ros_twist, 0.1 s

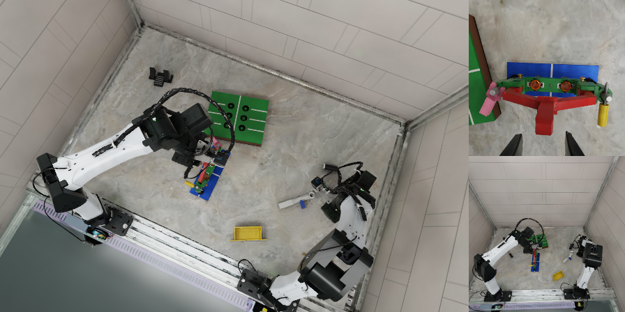R 332 -417 14, -2 -9 -100, -87 49 -3, 9. L 286 46 205, 7 -30 -95, -100 0 -7, 33. Camera 128 -128 1012, 24 10 -97, 40 -92 0

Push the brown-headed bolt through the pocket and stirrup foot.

right_twist: {linear: {x: 0.061, y: 0.028, z: 0.093}, angular: {x: -0.06, y: -0.26, z: -0.25}}
right_gripper: {position: 0.000}
left_twist: {linear: {x: 0.003, y: 0.003, z: 0.020}, angular: {x: -0.17, y: -0.15, z: 0.28}}
left_gripper: {position: 0.034}
